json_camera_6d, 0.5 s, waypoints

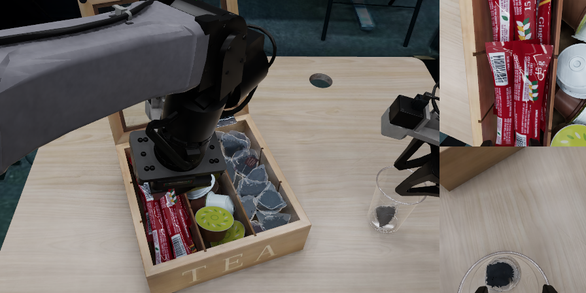R 260 41 562, -54 41 74, 26 -75 61, 41. L -69 55 524, -26 57 78, 92 -9 37, 28. Camera 552, 1 -66 -75
{"right": {"position": [0.260, 0.041, 0.562], "rotation": [-0.803, -0.516, -0.299, 0.256, -0.752, 0.607], "gripper": 0.041}, "left": {"position": [-0.069, 0.055, 0.524], "rotation": [-0.285, -0.819, 0.498, 0.923, -0.094, 0.374], "gripper": 0.028}}

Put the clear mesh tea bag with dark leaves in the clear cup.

{"right": {"position": [0.259, 0.051, 0.561], "rotation": [-0.806, -0.527, -0.270, 0.256, -0.721, 0.644], "gripper": 0.041}, "left": {"position": [-0.081, 0.061, 0.521], "rotation": [-0.287, -0.817, 0.501, 0.904, -0.058, 0.422], "gripper": 0.027}}
